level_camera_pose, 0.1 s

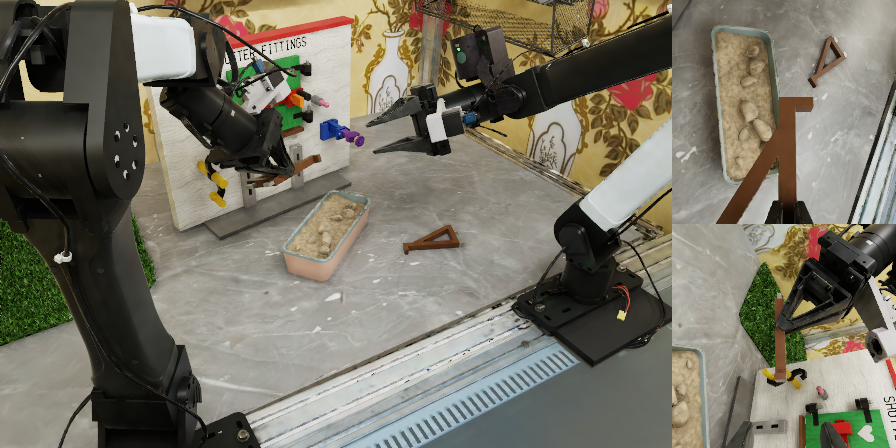R 61 328 703, -94 20 -29, -29 -91 30, 36. L -73 353 655, 57 74 35, 79 -37 -49, 9. Camera 545, 0 56 83, 100 0 0
R515582426406520471471409530036 L482588414557574535579463451009

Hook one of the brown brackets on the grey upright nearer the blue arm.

R515582425408520467470409529037 L487584412563571530573459445000
